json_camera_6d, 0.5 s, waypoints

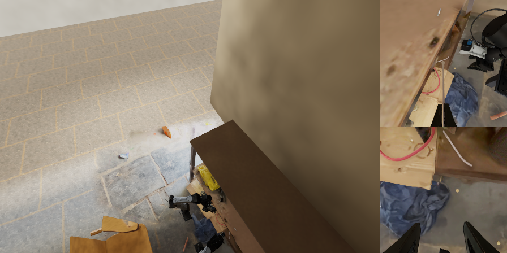R 277 1126 1791, 38 27 88, 63 62 -46, 54. L 212 818 1729, 62 75 23, -60 64 -47, 5. Camera 2218, 0 -60 -80
{"right": {"position": [0.277, 1.126, 1.791], "rotation": [0.679, -0.732, -0.065, 0.629, 0.624, -0.464], "gripper": 0.054}, "left": {"position": [0.212, 0.818, 1.729], "rotation": [0.504, -0.153, -0.850, -0.601, 0.644, -0.473], "gripper": 0.005}}

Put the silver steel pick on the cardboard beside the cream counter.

{"right": {"position": [0.277, 1.125, 1.791], "rotation": [0.679, -0.732, -0.065, 0.629, 0.624, -0.464], "gripper": 0.054}, "left": {"position": [0.142, 0.897, 1.891], "rotation": [0.463, -0.201, -0.863, -0.622, 0.620, -0.478], "gripper": 0.000}}
